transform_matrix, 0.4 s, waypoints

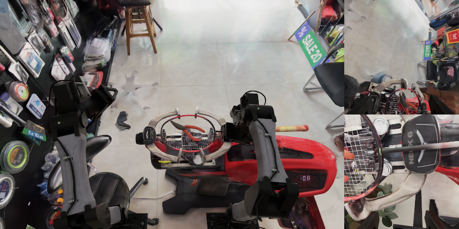R 288 -223 1140, 15 17 -97, -7 -98 -19, 57. L 375 239 1321, 80 -33 -51, 18 -68 71, 69. Camera -90 4 1902, 55 1 -83, -1 -100 -2
right matrix: 0.987 -0.068 0.149 0.288 -0.094 -0.980 0.174 -0.223 0.134 -0.186 -0.973 1.140; gripper: 0.057
left matrix: 0.579 0.178 0.795 0.375 0.656 -0.681 -0.325 0.239 0.484 0.710 -0.511 1.321; gripper: 0.069

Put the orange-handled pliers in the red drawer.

right matrix: 0.868 0.453 0.206 0.329 0.409 -0.885 0.221 -0.144 0.282 -0.107 -0.953 1.167
left matrix: 0.579 0.178 0.796 0.375 0.656 -0.681 -0.325 0.239 0.484 0.710 -0.511 1.322
